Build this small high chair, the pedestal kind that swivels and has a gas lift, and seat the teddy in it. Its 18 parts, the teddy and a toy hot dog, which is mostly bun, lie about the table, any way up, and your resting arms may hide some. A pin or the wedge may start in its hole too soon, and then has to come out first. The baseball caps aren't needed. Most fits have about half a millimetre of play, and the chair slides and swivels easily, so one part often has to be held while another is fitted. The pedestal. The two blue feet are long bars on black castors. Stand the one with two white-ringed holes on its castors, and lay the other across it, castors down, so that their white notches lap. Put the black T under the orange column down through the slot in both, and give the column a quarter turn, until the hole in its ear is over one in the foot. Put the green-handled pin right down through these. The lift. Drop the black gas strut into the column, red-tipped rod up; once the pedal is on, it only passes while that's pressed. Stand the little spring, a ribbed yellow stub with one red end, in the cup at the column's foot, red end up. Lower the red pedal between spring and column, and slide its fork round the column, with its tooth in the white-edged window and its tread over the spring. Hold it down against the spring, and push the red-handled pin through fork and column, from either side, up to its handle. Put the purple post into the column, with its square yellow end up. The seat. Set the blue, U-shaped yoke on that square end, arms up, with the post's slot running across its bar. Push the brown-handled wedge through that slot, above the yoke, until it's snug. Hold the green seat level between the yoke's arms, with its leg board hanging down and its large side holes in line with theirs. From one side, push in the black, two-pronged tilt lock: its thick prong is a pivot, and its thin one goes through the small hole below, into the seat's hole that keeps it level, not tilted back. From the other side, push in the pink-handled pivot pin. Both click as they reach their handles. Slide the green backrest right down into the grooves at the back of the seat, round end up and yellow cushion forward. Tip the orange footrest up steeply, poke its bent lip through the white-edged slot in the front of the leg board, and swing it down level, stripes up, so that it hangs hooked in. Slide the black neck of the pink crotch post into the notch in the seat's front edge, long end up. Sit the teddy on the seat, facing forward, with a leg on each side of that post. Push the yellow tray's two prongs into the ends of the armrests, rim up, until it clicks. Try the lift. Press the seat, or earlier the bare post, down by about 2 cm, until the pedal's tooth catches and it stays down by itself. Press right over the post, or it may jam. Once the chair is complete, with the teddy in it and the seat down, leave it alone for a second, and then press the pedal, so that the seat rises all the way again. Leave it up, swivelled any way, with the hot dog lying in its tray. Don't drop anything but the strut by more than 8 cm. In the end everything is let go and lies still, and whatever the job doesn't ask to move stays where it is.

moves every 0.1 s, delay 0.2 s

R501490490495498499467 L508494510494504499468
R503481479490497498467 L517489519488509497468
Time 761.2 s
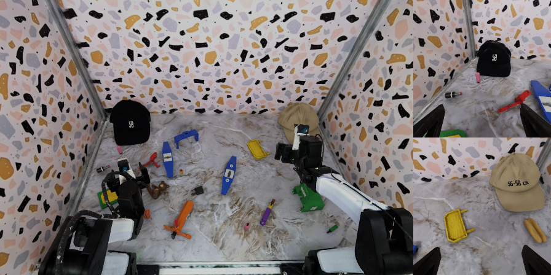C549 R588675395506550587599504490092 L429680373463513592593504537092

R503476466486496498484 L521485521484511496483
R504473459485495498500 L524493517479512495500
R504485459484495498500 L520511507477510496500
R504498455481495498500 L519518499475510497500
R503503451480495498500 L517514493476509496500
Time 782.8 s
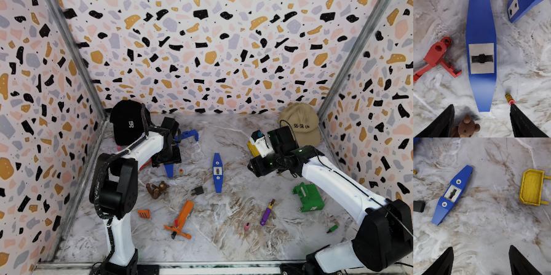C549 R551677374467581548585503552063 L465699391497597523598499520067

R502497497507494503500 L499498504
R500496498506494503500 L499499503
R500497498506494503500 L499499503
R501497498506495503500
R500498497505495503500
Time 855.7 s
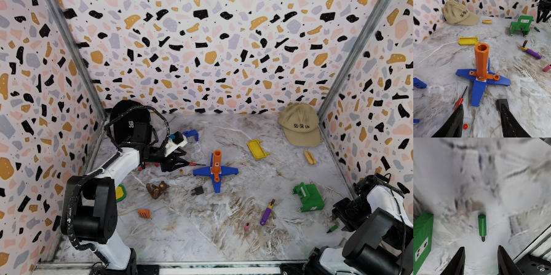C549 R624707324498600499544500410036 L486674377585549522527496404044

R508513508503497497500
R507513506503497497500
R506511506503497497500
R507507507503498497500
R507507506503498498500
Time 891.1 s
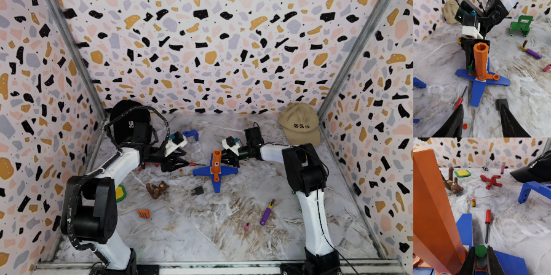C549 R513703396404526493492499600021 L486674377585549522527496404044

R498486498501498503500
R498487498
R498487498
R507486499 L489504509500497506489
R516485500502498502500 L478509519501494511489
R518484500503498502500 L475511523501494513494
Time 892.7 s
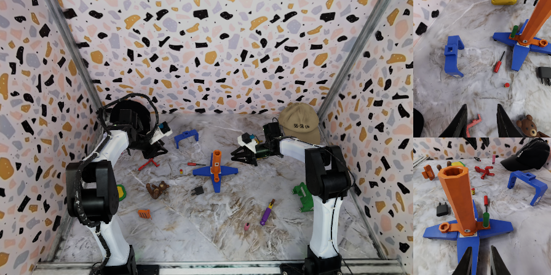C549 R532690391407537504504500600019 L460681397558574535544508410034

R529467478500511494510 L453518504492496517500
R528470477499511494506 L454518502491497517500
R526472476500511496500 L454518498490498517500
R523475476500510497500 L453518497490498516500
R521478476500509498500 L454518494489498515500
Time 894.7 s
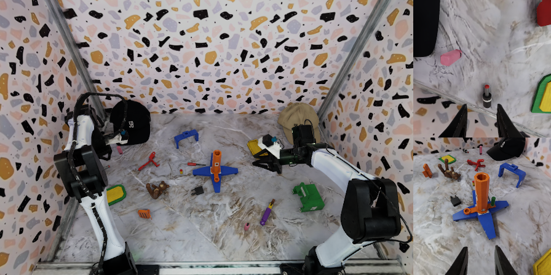C549 R548675377415548522525499597029 L400696396502600508548506413034

L490511490493501502500
L490510490493501502500
L490510489493500502500
L493509490494500501500
L495508492494501501500
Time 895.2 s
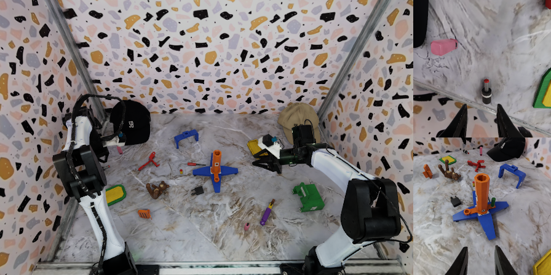C549 R548675377415548522525499597029 L396698394499600505548504412034

L497506493495501500500
L498506493495501500500
L499506493495501500500
L499506493495501500500
L499505494496501500500
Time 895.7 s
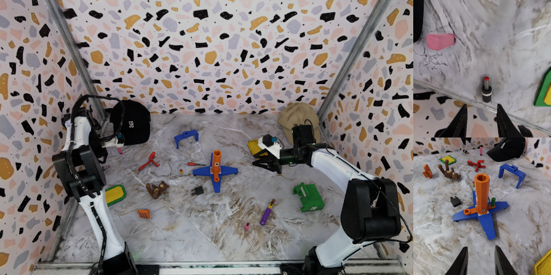C549 R548675377415548522525499597029 L395698394499600503548503412034

L499503495
L499501497
hold
hold
hold
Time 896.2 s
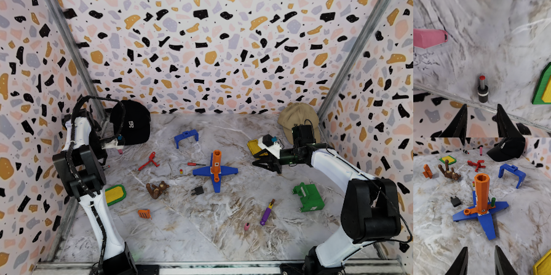C549 R548675377415548522525499597029 L395700392499600500547500412034

hold
L501510502
L502518503501500499500
L502519503
L503521503
L502519504
L502519504
L502517504
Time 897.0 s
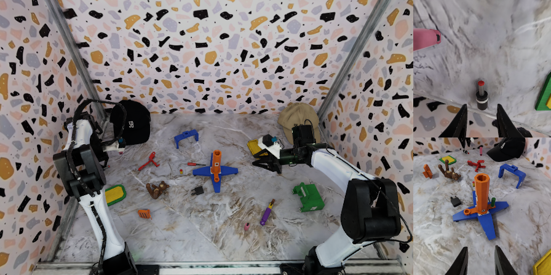C549 R548675377415548522525499597029 L395705392499600499547500412034

L502513504
L503513503
L503513502501500498500
L503514502
L503514502
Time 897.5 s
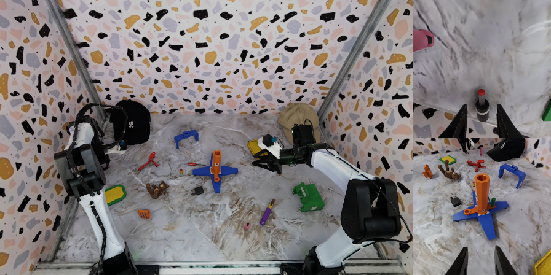C549 R548675377415548522525499597029 L395709392499600500547500412034

L504512501
L503510501
L503507501
L503506501
L503506501
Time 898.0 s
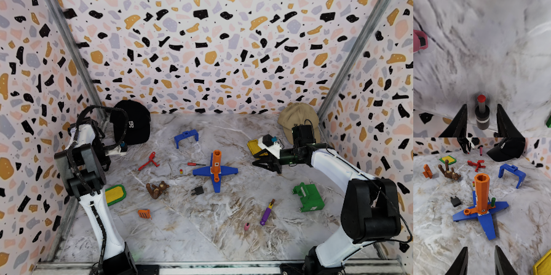C549 R548675377415548522525499597029 L395711392499600500547501412034

L504506500
L503505500
L503504500
L501501501
hold
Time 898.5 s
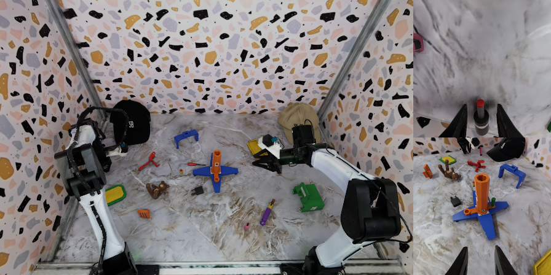C549 R548675377415548522525499597029 L396712392500600500547500412034

hold
hold
hold
L500500500499500500467
L500500500499500500467
L500500500499500500488
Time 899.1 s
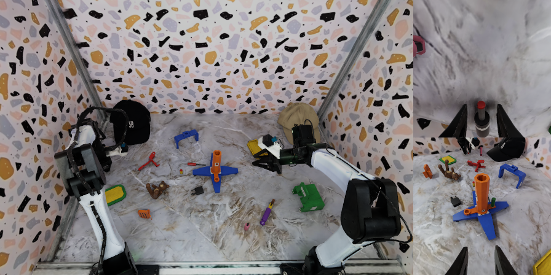C549 R548675377415548522525499597029 L396712392501600501547500412013

L500500500499500500492
L500500500499500500492
L500500500500500500492
hold
hold
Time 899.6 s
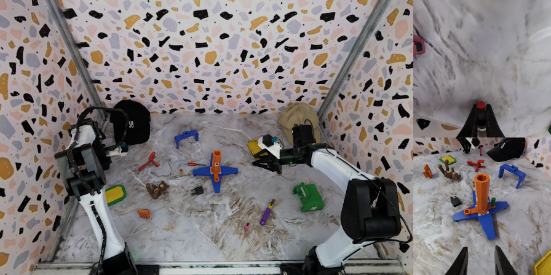C549 R548675377415548522525499597029 L396712392501600500547500412009

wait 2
L502486500500499500492
L504473501
L516461516507495499492
L526454532515491499492
L536458538518491498492
L540457541522491498492
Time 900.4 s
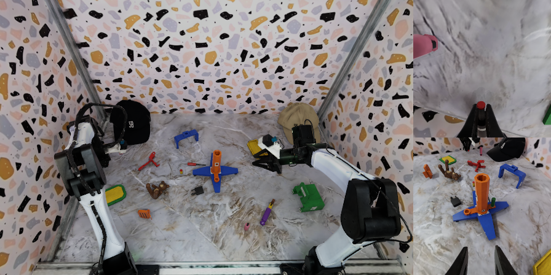C549 R548675377415548522525499597029 L398708394502600502550501414009

L536455543524491498492
L523461533521492499492
L523464531520493498492
L527466530520493496492
L534463533522494495492
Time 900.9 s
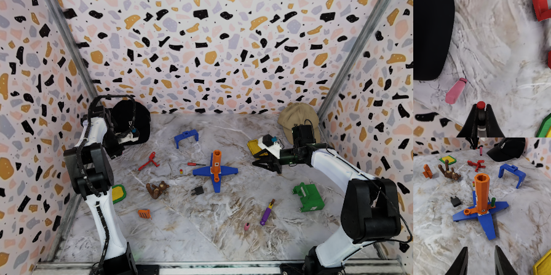C549 R548675377415548522525499597029 L412701405505598519557513419009

L528463530520495497492
L530459531521496496492
L531458530522495494492
L536456531523495493492
L530459526520496494492
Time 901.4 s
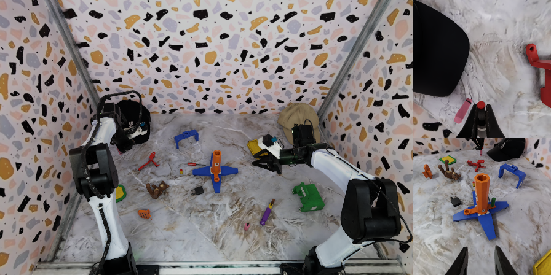C549 R548675377415548522525499597029 L422698412508595531561520423009

L532456527521497493492
L533455525521497492492
L538453525523497490492
L531454523521498492492
L534452522521498491492
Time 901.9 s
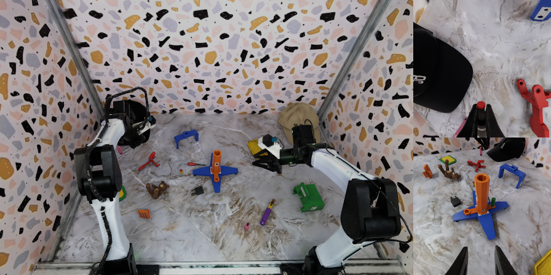C549 R548675377415548522525499597029 L435693417515589544565525428009

L536450521521498490492
L541448520522498488492
L535451518520499490492
L536449516521500489492
L536448514521500487492
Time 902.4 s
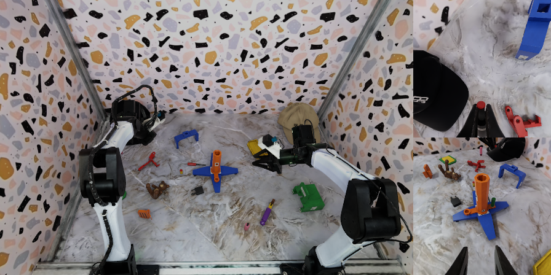C549 R548675377415548522525499597029 L449688421523581554568526432009

L542445512522500486493
L534447513520500488492
L537445511520501487492
L538444508520501486492
L543443504521502484492
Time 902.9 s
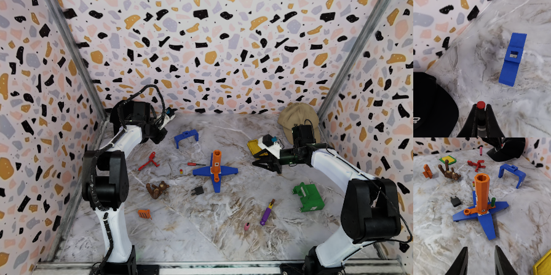C549 R548675377415548522525499597029 L462683422533571562571524434009

L535446505519502487493
L537443503520503486492
L537441501520503484492
L542440496520504482493
L534443499518503485493
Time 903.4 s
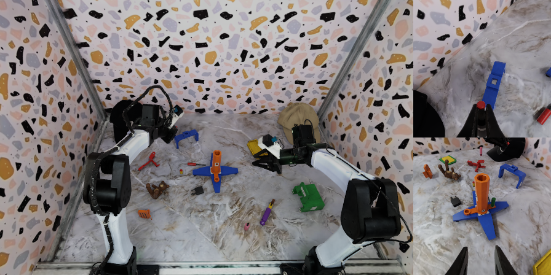C549 R548675377415548522525499597029 L474678420543561566573520435009

L535442496518504485492
L535441493518505484492
L540441487519506482493
L544440483519507480493
L544439480519508479493
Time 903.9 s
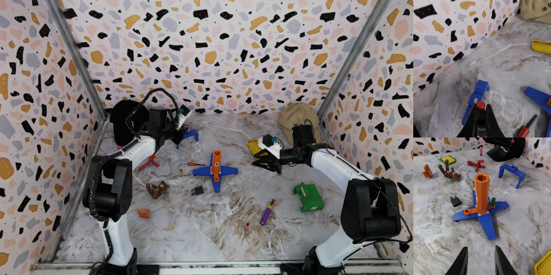C549 R548675377415548522525499597029 L487673416555549568572513432009

L541438479519508479493
L538438476518508479493
L537439473518509478493
L535440471518509478493
L533445468517510479493
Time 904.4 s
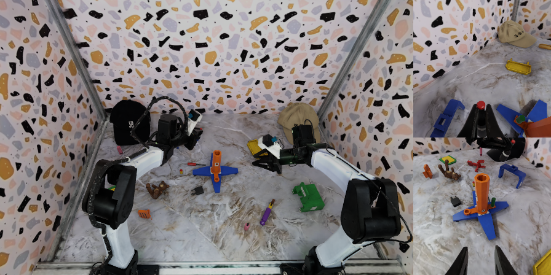C549 R548675377415548522525499597029 L502668407569533564567503426009

L530448465517510479493
L526450465517509480493
L519450473516507483493
L512455479516505486493
L507460483515504488493
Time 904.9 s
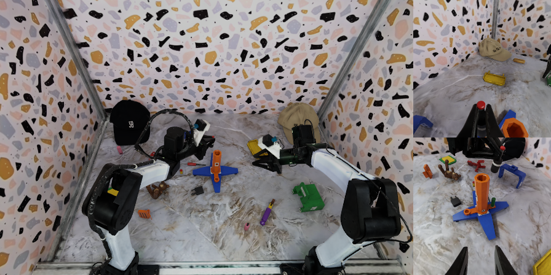C549 R548675377415548522525499597029 L513667395580519556558495419009

L504467483514503490493
L505469484513503491493
L506471485512503492493
L507473484510503492493
L508476484509504493493
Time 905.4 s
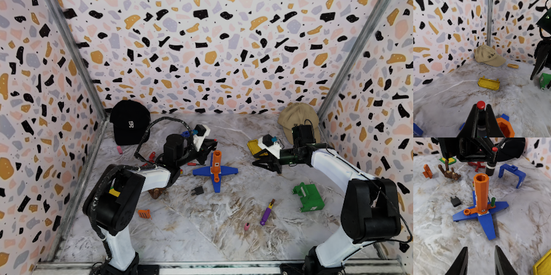C549 R548675377415548522525499597029 L513666392582511556557496418009

L509478483509505493493
L511480482508505493493
L511480483507505493493
L512480484507506494493
L513480485506506495493
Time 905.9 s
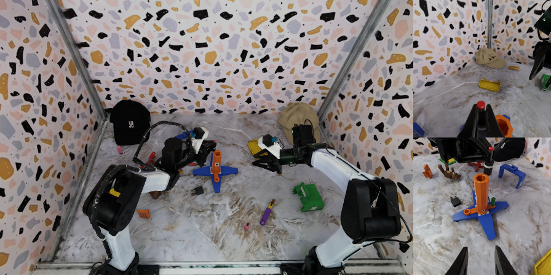C549 R548675377415548522525499597029 L512666391581508558558498419009

L513480485506506495493
L513480485506506495493
L513480485506506495493
L512481486506506495493
L509482489505505496493
